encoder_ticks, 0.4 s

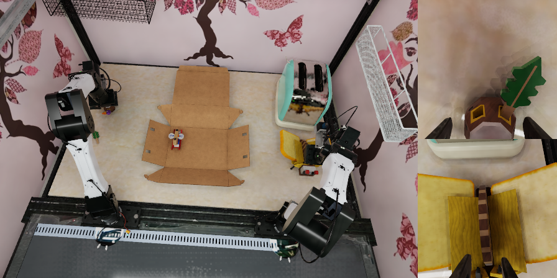R joints -33 64 40 -39 -16 -27, 248 -406 102, 53 0 -85, -1 -100 -1, 30. L joints 17 128 99 -45 0 1, 471 440 25, 26 7 -96, 25 -97 0, 69. Camera -184 -35 915, 50 1 -87, 6 -100 2
1677,2779,2508,1610,1862,1739,30,2242,3505,3172,1531,2049,2062,69

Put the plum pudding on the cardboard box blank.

1677,2779,2508,1610,1862,1739,30,2240,3513,3166,1536,2049,2068,70
